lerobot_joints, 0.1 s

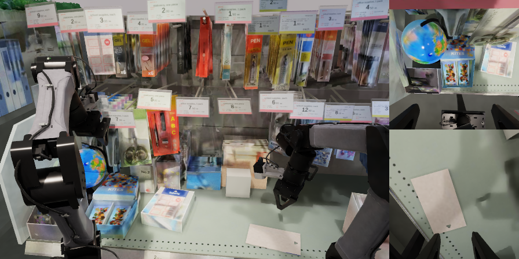R joints 20 76 58 -59 -5 -42, 238 -202 125, 16 17 -97, 88 -46 7, 41. L joints 21 63 92 -92 11 18, 194 357 319, 47 0 -88, 2 -100 2, 92. Camera -484 -8 642, 92 9 -38, 10 -99 0
{"right_j1.pos": 20.1, "right_j2.pos": 76.0, "right_j3.pos": 57.5, "right_j4.pos": -58.7, "right_j5.pos": -5.2, "right_j6.pos": -42.2, "right_grip.pos": 44, "left_j1.pos": 21.0, "left_j2.pos": 63.1, "left_j3.pos": 92.1, "left_j4.pos": -92.1, "left_j5.pos": 10.5, "left_j6.pos": 17.7, "left_grip.pos": 100}

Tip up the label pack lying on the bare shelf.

{"right_j1.pos": 18.7, "right_j2.pos": 86.9, "right_j3.pos": 62.8, "right_j4.pos": -62.1, "right_j5.pos": -7.7, "right_j6.pos": -55.8, "right_grip.pos": 44, "left_j1.pos": 21.0, "left_j2.pos": 63.1, "left_j3.pos": 92.1, "left_j4.pos": -92.1, "left_j5.pos": 10.5, "left_j6.pos": 17.7, "left_grip.pos": 100}
